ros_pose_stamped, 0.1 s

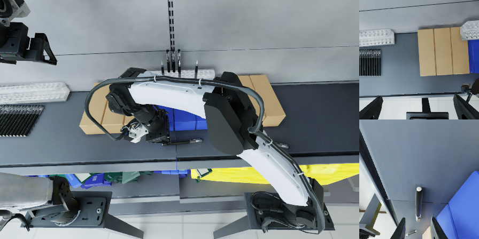R 219 43 41, 4 -34 -94, 99 11 0, 31. L 276 354 303, 46 1 -89, -1 -100 -2, 92. Camera -84 0 557, 59 0 -80, 1 -100 0
right_pose: {position: {x: 0.2194, y: 0.0429, z: 0.0410}, orientation: {x: 0.656, y: 0.734, z: -0.116, w: 0.131}}
right_gripper: {position: 0.0314}
left_pose: {position: {x: 0.2763, y: 0.3541, z: 0.3026}, orientation: {x: -0.972, y: 0.007, z: -0.237, w: 0.007}}
left_gripper: {position: 0.0918}

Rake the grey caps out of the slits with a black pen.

right_pose: {position: {x: 0.2187, y: 0.0392, z: 0.0317}, orientation: {x: 0.657, y: 0.734, z: -0.116, w: 0.131}}
right_gripper: {position: 0.0302}
